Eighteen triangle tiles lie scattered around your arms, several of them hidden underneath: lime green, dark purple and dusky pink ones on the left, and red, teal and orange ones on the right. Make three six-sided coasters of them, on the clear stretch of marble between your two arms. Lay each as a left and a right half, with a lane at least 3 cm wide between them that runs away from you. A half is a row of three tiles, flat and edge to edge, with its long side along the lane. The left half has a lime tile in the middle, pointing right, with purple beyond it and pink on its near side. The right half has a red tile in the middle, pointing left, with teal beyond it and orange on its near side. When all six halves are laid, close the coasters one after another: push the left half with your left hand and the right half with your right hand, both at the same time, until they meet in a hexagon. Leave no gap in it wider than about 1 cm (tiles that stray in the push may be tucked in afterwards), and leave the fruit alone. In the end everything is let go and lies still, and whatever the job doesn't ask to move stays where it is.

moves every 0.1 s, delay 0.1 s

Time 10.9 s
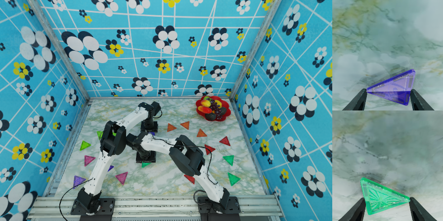C551 R471729333502600498600498500062 L472728381499600499600501498062

R499502501 L500504499
R499502501 L500504499
R499502501 L500504499
R499502501 L500503499
hold
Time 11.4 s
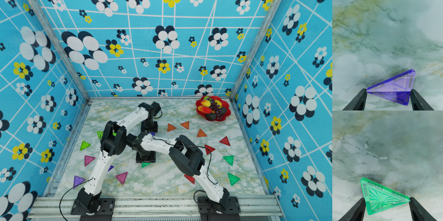C551 R471730333502600498600498499062 L472729381499600499600501500062

hold
R499499501
hold
R499498501
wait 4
R500498501500500500524 L500499501500500500524
R499498501500500501524 L500499501500500500524
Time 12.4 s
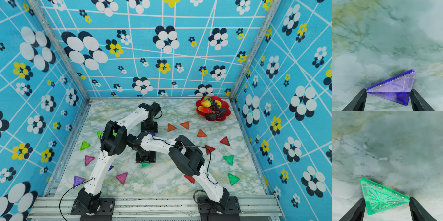C551 R471730333502600498600498499067 L472729381499600499600501500067

R499498501501500501517 L500498501500500500517
R499497501 L500498501
R499497501 L500497501
R500497501 L499498500
R500488501 L499490499500500500500
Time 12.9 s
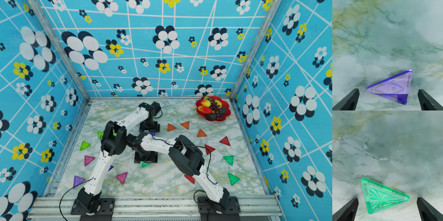C551 R471730333502600498600498499084 L473728382500600499600500500084

R500479501 L498482498501500500500
R503468500 L497471499503498499500
R507460498501501501500 L497460500504496498500
R522465493500502501500 L483456501503494498500
R532470490501503501500 L470453503502492499500
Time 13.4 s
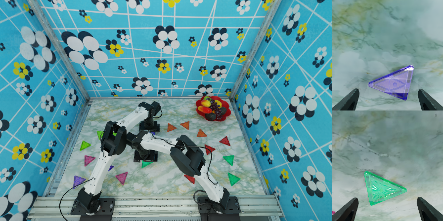C551 R472723332501600498600499499084 L472725381499600498600501502084

R533481490500504500500 L469459502501493500500
R531491490500504500500 L459471502500492500500
R529498493500504500500 L456482500500493501500
R533500493501504501500 L452486498501493500500
R523496497501503502500 L466485501503496499500
